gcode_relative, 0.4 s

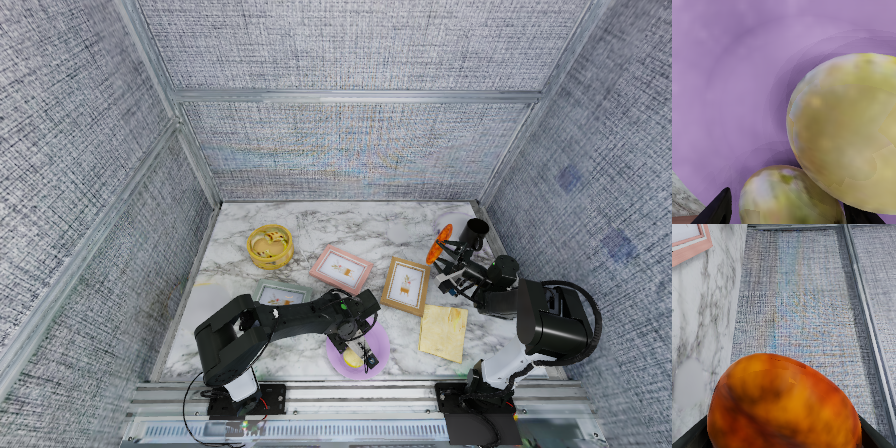R 364 -247 178, 64 77 0, 3 -3 100, 80. L 157 19 43, 11 -21 -97, -57 79 -23, 65. Camera -125 71 886, 65 -1 -76, -1 -100 0

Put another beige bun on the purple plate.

T1 G91 G1 X0.0 Y0.0 Z0.0 A0.0 B0.0 C0.0 S77.6
T2 G91 G1 X-0.4 Y-1.1 Z7.0 A-0.9 B-0.7 C-1.1 S76.4
